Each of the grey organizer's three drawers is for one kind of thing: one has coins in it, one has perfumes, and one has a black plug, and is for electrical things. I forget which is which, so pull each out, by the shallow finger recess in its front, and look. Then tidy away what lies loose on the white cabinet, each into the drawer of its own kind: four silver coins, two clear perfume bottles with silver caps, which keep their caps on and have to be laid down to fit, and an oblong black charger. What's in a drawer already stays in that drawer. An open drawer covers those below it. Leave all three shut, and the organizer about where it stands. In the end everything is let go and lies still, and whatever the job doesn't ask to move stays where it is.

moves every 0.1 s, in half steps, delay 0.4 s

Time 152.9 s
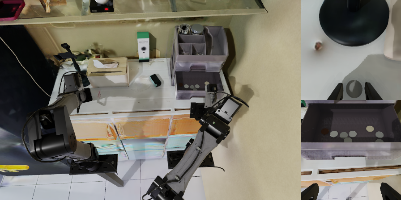C558 R561665344502562578600499498091 L416694375481579558596503528030

L504516500496502498492
L504516500496502498495
L504516500496502498495
L502502498494502497506
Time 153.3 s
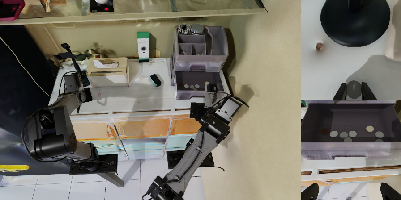C558 R561665344502562578600499498091 L416694375480579558596503528022

L503486494494502497500
L503486494494502497500
L502488496494502497500
L502488500
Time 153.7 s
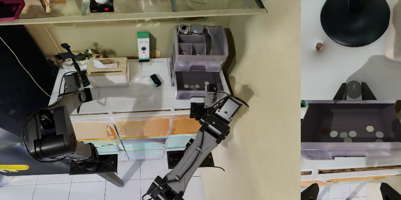C558 R561665344502562578600499498091 L416694375480579558596503528022

L502486504
L502486504
L502486504
L501488506
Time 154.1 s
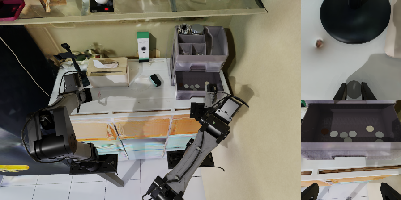C558 R561665344502562578600499498091 L417694374481581556596504528022

L501488506
L501486506
L501486506
L501486506
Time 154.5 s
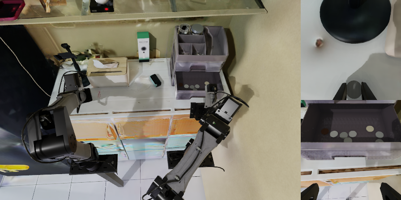C558 R561665344502562578600499498091 L417694373481581555596504528022

L501488506
L501486506
L499488506
L499488508
L499488508
L510470483
L520452458
L540448444504510502500
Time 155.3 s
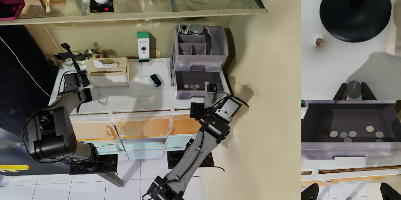C558 R561665344502562578600499498091 L417694373481582554596504528022

L555462437504514502500
L563486432498518504500
L544502446496512504500
L548502465499516508500
L558504480501520510500
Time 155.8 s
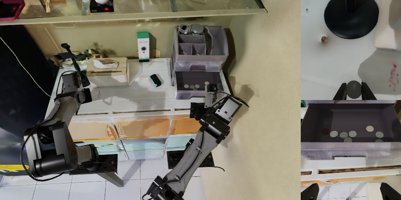C558 R561665344502562578600499498091 L422684367483579559597503524022

L566504487503524512500
L567496495507524513500
L564490503511524515500
L557488508511522513500
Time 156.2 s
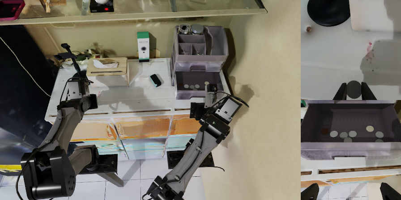C558 R561665344502562578600499498091 L434684360490579560599505511022

L559480514511522513500
L560474520513522513500
L566466525513524513500
L569452535515524512500
